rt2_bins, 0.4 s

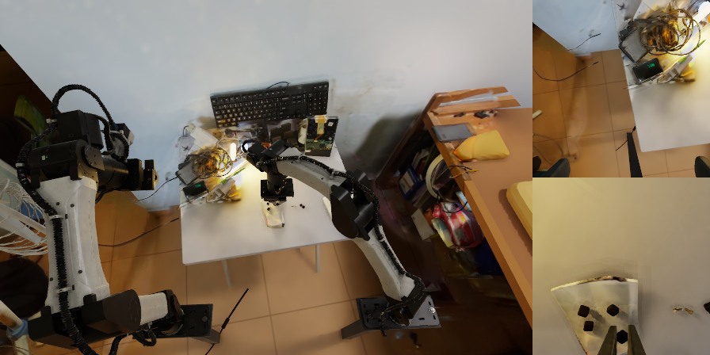R 344 4 35, -3 -2 -100, 0 -100 2, 9. L 275 355 301, 47 -1 -88, 1 -100 2, 94. Camera -106 37 848, 56 0 -83, -3 -100 -2

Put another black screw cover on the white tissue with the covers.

0 128 128 120 128 128 127 239 128 128 128 128 128 128 0
